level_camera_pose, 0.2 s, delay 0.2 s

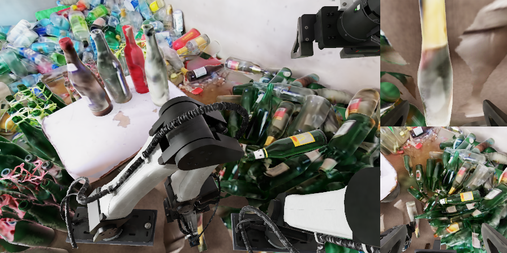R 253 242 349, 1 87 49, 100 0 -1, 94. L -15 738 175, 7 99 10, -96 9 -25, 93. Camera 832, -1 81 58, 100 1 0
R563560337501587549600500499094 L496685294507599510404509475093

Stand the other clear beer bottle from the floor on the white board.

L501695295511599512404513476094
